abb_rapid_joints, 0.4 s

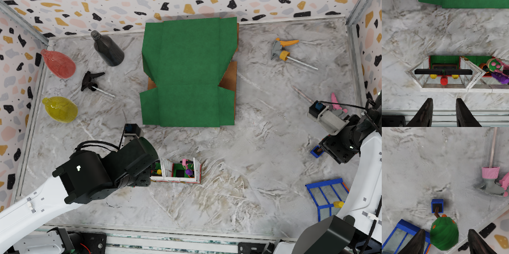R joints -31 102 83 -67 -12 -75, 312 -449 109, 17 14 -97, 70 -71 2, 55. L joints -54 99 91 -75 -10 -52, 224 46 167, 22 0 -97, -2 -100 -1, 28. Camera 146 -210 844, 27 18 -95, 4 -98 -17
T_ROB_R: MoveAbsJ [-30.9,102.0,83.2,-67.2,-11.9,-75.4], vmax, fine, tool0;
T_ROB_R: g_MoveTo 55.1;
T_ROB_L: MoveAbsJ [-53.6,99.1,90.7,-74.8,-10.4,-52.1], vmax, fine, tool0;
T_ROB_L: g_MoveTo 28.5;

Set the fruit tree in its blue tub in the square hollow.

T_ROB_R: MoveAbsJ [-30.6,102.2,82.6,-67.2,-11.9,-75.1], vmax, fine, tool0;
T_ROB_R: g_MoveTo 55.5;
T_ROB_L: MoveAbsJ [-53.8,98.2,92.1,-76.6,-10.4,-52.4], vmax, fine, tool0;
T_ROB_L: g_MoveTo 28.7;
